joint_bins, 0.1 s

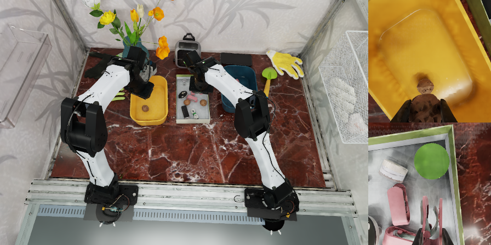R joints 37 142 129 -63 12 37, 466 -36 52, 31 -5 -95, -9 -100 2, 19. L joints -13 106 86 -55 4 11, 395 203 115, 25 -12 -96, -42 -91 1, 30. Camera -130 27 891, 45 1 -89, 3 -100 1

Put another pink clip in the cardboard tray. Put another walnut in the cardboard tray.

128 128 123 131 128 128 0 128 128 128 128 128 128 0
